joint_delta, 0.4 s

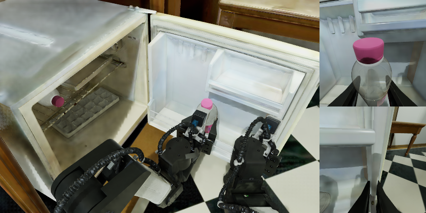R joints 8 61 27 25 40 4, 340 -227 249, 84 -53 -11, -53 -85 2, 14. L joints -36 99 36 73 -14 4, 398 -67 241, 92 -35 16, -35 -93 -4, 54. Camera -99 -4 744, 72 11 -69, 14 -99 0

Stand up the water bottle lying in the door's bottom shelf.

R500500500500500500486 L485466546351509480459
